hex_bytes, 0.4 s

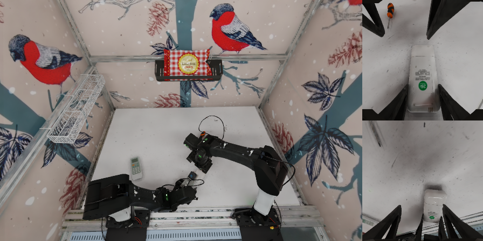R 86 804 353, -9 99 6, 78 11 -61, 76. L 48 846 260, 49 66 57, 77 -2 -64, 54. Camera 875, 0 77 64, 100 0 0

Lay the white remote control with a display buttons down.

8017FB8727E580B8093017BA7FC83A80B7FE7FF91E
